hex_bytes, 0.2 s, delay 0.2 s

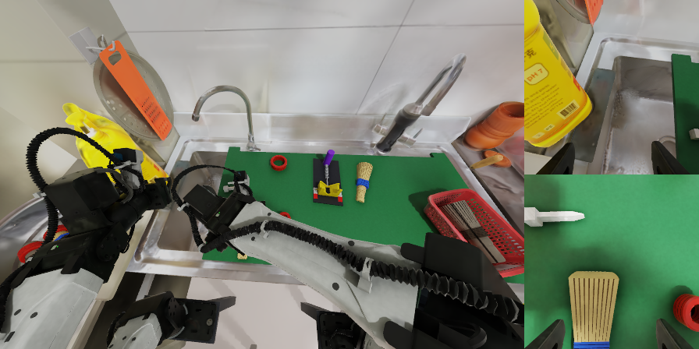R -57 473 190, 8 85 53, 100 -9 0, 71. L -299 385 240, -11 54 83, 99 1 13, 59. Camera 556, -3 83 56, 100 3 0

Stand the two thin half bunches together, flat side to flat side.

7F08078117FC7FA7F53C87E38198007EC7F07FB5EA
